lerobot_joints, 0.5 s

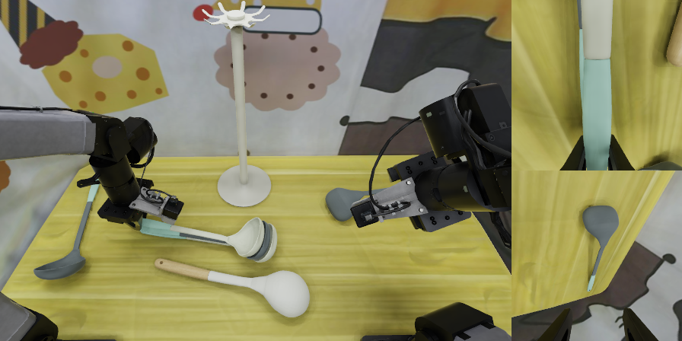R joints 17 49 52 -61 14 -96, 215 -283 189, 55 -8 -83, 80 34 50, 49. L joints -19 97 60 -57 1 83, 254 229 40, -7 2 -100, -98 20 7, 20. Camera -55 -26 552, 67 -1 -75, -1 -100 0
{"right_j1.pos": 16.7, "right_j2.pos": 48.7, "right_j3.pos": 52.1, "right_j4.pos": -61.4, "right_j5.pos": 14.2, "right_j6.pos": -95.7, "right_grip.pos": 53, "left_j1.pos": -18.7, "left_j2.pos": 96.8, "left_j3.pos": 60.5, "left_j4.pos": -57.3, "left_j5.pos": 0.9, "left_j6.pos": 83.5, "left_grip.pos": 22}

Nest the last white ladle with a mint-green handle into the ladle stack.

{"right_j1.pos": 16.2, "right_j2.pos": 49.3, "right_j3.pos": 52.2, "right_j4.pos": -62.0, "right_j5.pos": 12.5, "right_j6.pos": -95.8, "right_grip.pos": 55, "left_j1.pos": -19.3, "left_j2.pos": 97.6, "left_j3.pos": 60.5, "left_j4.pos": -56.8, "left_j5.pos": 0.1, "left_j6.pos": 81.8, "left_grip.pos": 0}
